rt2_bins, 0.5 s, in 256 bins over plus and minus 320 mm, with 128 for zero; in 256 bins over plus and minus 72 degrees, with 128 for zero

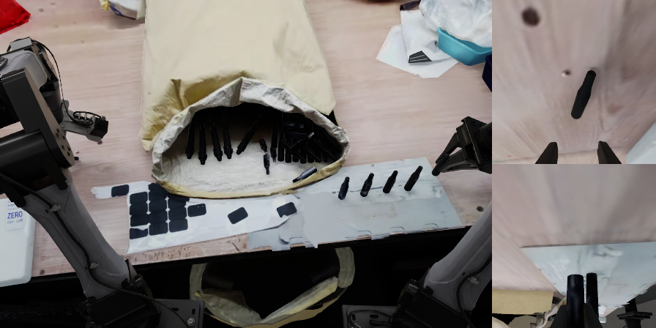R 302 -341 64, 3 50 -86, -100 -4 -6, 14. L 354 488 71, 2 37 -93, -99 -13 -7, 35. Camera -119 -2 717, 54 8 -84, 4 -100 -6

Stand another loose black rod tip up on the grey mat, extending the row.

0 128 128 128 128 128 128 255 127 125 123 125 131 127 156
